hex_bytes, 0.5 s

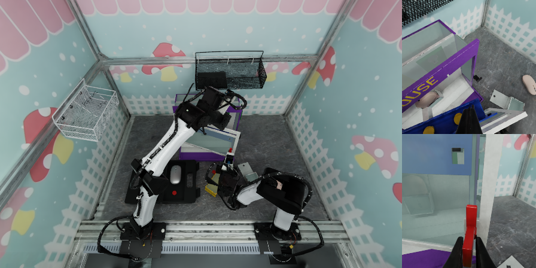R 136 727 431, 22 0 97, 97 0 -22, 12. L 102 529 508, 54 63 56, 72 0 -69, 0. Camera 881, 0 78 62, 100 1 0

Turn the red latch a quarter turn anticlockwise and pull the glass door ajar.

7F578478A8468017F6F33800800800800800800FE9
